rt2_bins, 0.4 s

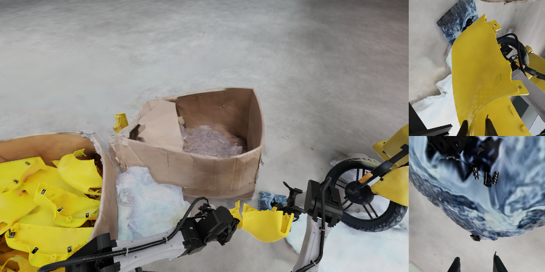R 362 -342 117, 12 26 -96, -72 -64 -27, 27. L 207 -83 446, 42 -65 -63, 60 -33 73, 14. Camera -41 24 1194, 67 4 -74, 6 -100 0

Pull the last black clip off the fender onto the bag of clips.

0 127 132 128 129 138 102 177 126 143 163 134 109 145 255
